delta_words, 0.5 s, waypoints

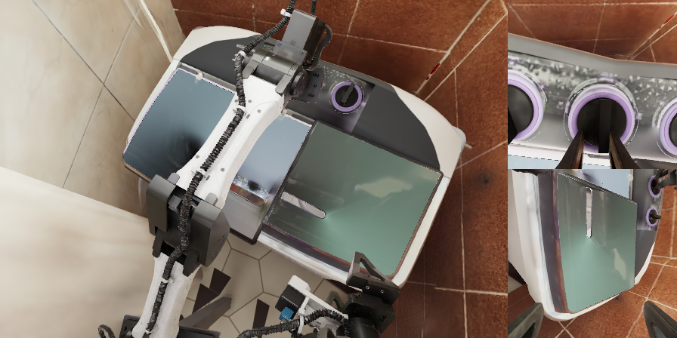R 112 532 -19, 6 68 73, 33 -70 63, 93. L 64 583 385, 25 84 49, 94 -9 -34, 23. Camera 1102, -7 95 31, 100 7 0

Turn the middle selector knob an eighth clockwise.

R right 0 tipaway 0 open 1 L right 9 up 5 away 6 tipaway 2 cw 1 tipright 2 close 17
